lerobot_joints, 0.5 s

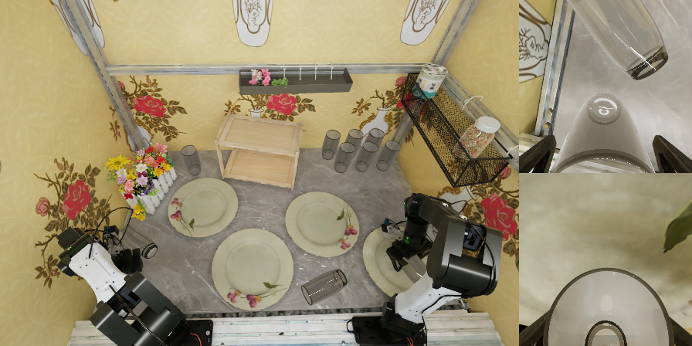R joints -21 95 57 -65 13 -44, 185 -422 40, -31 -13 -94, 40 -92 -1, 90. L joints 53 72 51 -59 9 36, 160 474 102, 24 6 -97, 28 -96 1, 91. Camera -125 61 887, 64 0 -77, -2 -100 -1
{"right_j1.pos": -21.1, "right_j2.pos": 95.4, "right_j3.pos": 56.5, "right_j4.pos": -65.3, "right_j5.pos": 13.3, "right_j6.pos": -43.6, "right_grip.pos": 99, "left_j1.pos": 52.8, "left_j2.pos": 71.7, "left_j3.pos": 51.0, "left_j4.pos": -59.0, "left_j5.pos": 9.3, "left_j6.pos": 36.0, "left_grip.pos": 100}

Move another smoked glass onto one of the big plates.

{"right_j1.pos": -21.2, "right_j2.pos": 95.5, "right_j3.pos": 56.5, "right_j4.pos": -65.1, "right_j5.pos": 13.6, "right_j6.pos": -43.6, "right_grip.pos": 55, "left_j1.pos": 52.8, "left_j2.pos": 71.8, "left_j3.pos": 51.0, "left_j4.pos": -58.9, "left_j5.pos": 9.3, "left_j6.pos": 36.0, "left_grip.pos": 56}
